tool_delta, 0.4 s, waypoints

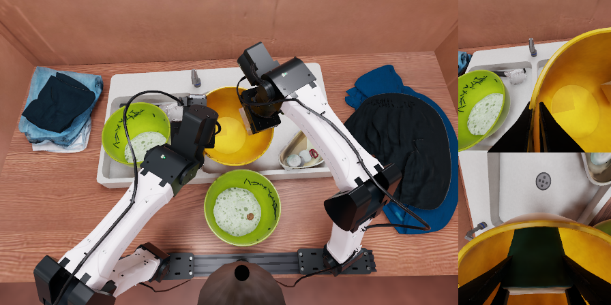R 37 638 357, -21 95 22, 34 28 -90, 55. L -111 620 342, -8 60 79, 99 12 0, 6. Camera 887, -3 93 38, 100 4 0

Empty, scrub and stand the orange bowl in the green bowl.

R510499490502502501460 L499499501501500500494
